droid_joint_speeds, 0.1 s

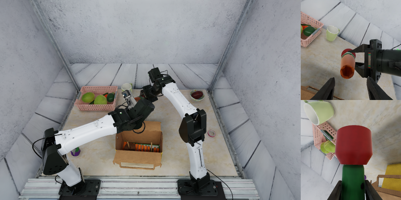R joints 26 122 124 -61 -25 85, 435 -10 232, 24 58 -78, -71 -45 -55, 35. L joints -59 96 88 -35 -52 -66, 335 5 303, 91 1 -42, 22 -86 46, 53. Camera -145 -56 875, 66 0 -75, 0 -100 1

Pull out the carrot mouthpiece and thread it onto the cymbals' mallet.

[0.00, 0.00, 0.00, 0.00, 0.00, 0.00, 0.68, 0.32, 0.17, 0.08, 0.14, 0.25, 0.24, 0.42]
